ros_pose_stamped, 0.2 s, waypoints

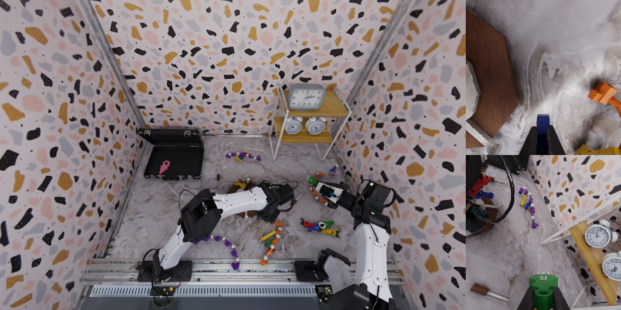R 256 -284 239, 76 55 -34, 60 -42 68, 15. L 206 -97 57, 15 -10 -98, -63 -77 -2, 11. Camera -129 62 879, 64 -2 -77, 0 -100 2
right_pose: {position: {x: 0.2558, y: -0.2837, z: 0.2386}, orientation: {x: 0.618, y: 0.536, z: 0.573, w: 0.050}}
right_gripper: {position: 0.0147}
left_pose: {position: {x: 0.2064, y: -0.0968, z: 0.0572}, orientation: {x: 0.938, y: -0.337, z: 0.085, w: 0.021}}
left_gripper: {position: 0.0107}

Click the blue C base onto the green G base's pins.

right_pose: {position: {x: 0.2557, y: -0.2835, z: 0.2387}, orientation: {x: 0.617, y: 0.536, z: 0.574, w: 0.050}}
right_gripper: {position: 0.0000}
left_pose: {position: {x: 0.2077, y: -0.0996, z: 0.0714}, orientation: {x: 0.936, y: -0.335, z: 0.098, w: 0.034}}
left_gripper: {position: 0.0000}
